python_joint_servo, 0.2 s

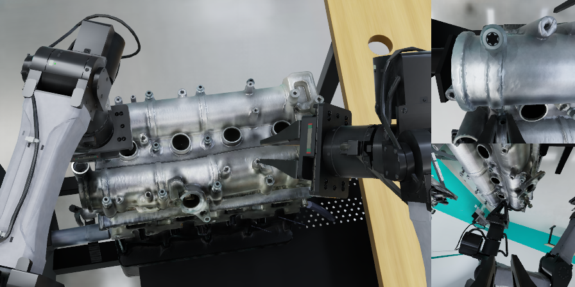R joints 6 85 109 -82 -44 103, 289 -78 364, 28 74 -61, -93 7 -35, 19. L joints -12 110 117 -91 -1 -21, 362 156 209, 8 1 -100, 14 -99 0, 12. Camera 0 2 987, 44 -2 -90, -1 -100 1
right.servo_j([0.106, 1.491, 1.894, -1.435, -0.769, 1.804])
right.gripper.move(0.019)
left.servo_j([-0.214, 1.922, 2.036, -1.596, -0.017, -0.361])
left.gripper.move(0.012)

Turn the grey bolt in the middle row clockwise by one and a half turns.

right.gripper.move(0.020)
left.servo_j([-0.222, 1.924, 2.017, -1.567, -0.035, 0.354])
left.gripper.move(0.007)
